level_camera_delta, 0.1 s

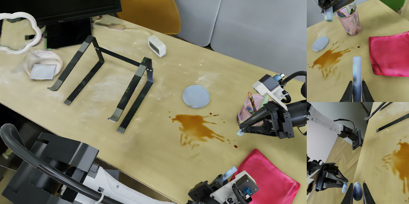R 215 520 213, -94 30 -14, 11 69 72, 13. L 150 583 93, 49 54 68, 68 25 -69, 13. Camera 695, -4 87 49, 100 4 0

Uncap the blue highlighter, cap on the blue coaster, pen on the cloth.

R485503537511503491487 L523518497490503508487
